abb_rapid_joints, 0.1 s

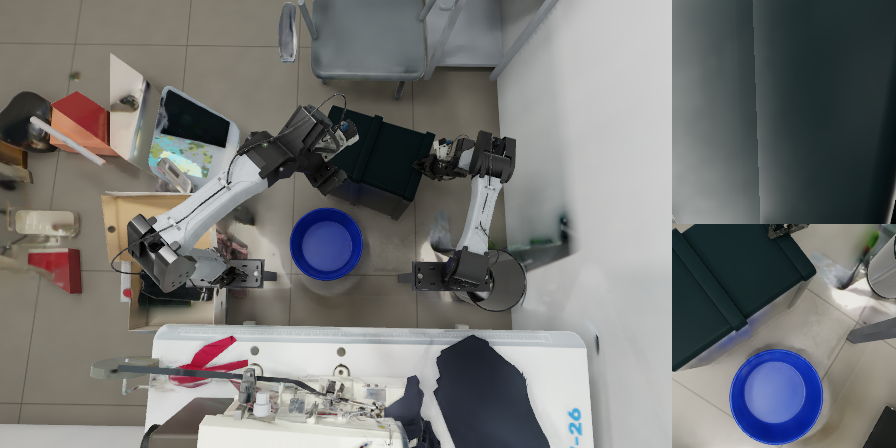R joints 136 89 79 -51 11 8, -251 -19 914, -20 47 -86, 83 55 11, 92. L joints 165 179 96 0 -46 8, -416 297 423, -27 -67 -69, 22 65 -72, 34. Camera 18 -6 1705, -16 0 -99, -2 100 0
T_ROB_R: MoveAbsJ [135.9,89.4,79.4,-51.4,11.5,7.5], vmax, fine, tool0;
T_ROB_R: g_MoveTo 92.2;
T_ROB_L: MoveAbsJ [164.9,179.1,96.3,0.1,-46.2,7.9], vmax, fine, tool0;
T_ROB_L: g_MoveTo 33.7;

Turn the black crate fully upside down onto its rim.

T_ROB_R: MoveAbsJ [139.4,94.9,79.1,-48.0,14.3,9.7], vmax, fine, tool0;
T_ROB_L: MoveAbsJ [164.9,179.0,96.1,1.1,-43.8,8.2], vmax, fine, tool0;
T_ROB_L: g_MoveTo 23.6;
